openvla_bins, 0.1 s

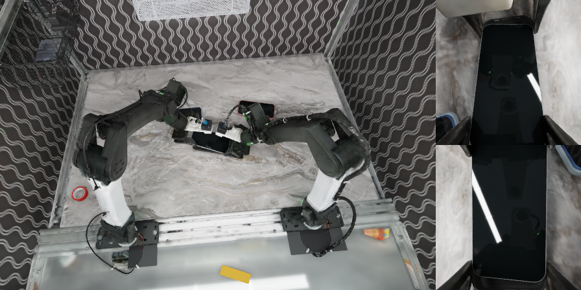R 39 0 936, -65 25 72, 18 -87 46, 75. L -79 -36 908, 50 40 77, -21 92 -34, 71. Camera 848, -2 -46 -89

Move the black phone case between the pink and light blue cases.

128 128 128 128 128 128 94 128 128 128 125 126 127 187
